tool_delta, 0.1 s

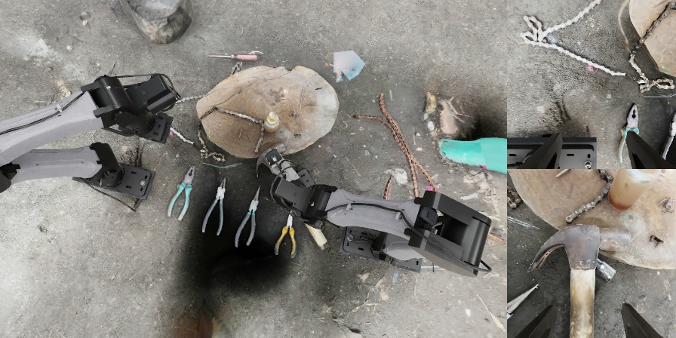R 82 941 194, -18 82 54, 84 -16 52, 65. L -250 870 300, 3 99 13, 97 0 -26, 63. Camera 979, 0 98 22, 100 0 0

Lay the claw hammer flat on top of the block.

R506494508501503502501 L500500500500500500501
